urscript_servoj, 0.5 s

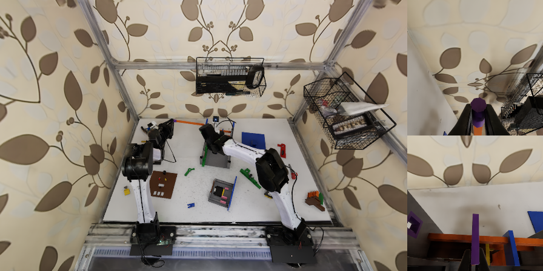R joints 44 131 106 -18 43 31, 505 12 141, 86 -12 -50, -13 -99 2, 4. L joints 2 123 61 65 22 -90, 565 270 166, 94 -33 3, -4 0 100, 16. Camera -127 70 889, 63 1 -78, 1 -100 -1
servoj([0.7593, 2.2872, 1.8422, -0.3076, 0.7477, 0.5357]) # right
rq_move(244) # right
servoj([0.0407, 2.1533, 1.0664, 1.1264, 0.3903, -1.5671]) # left
rq_move(211) # left

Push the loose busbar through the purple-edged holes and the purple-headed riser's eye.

rq_move(255) # right
servoj([0.0239, 2.1465, 1.0556, 1.1332, 0.3707, -1.5749]) # left
rq_move(255) # left
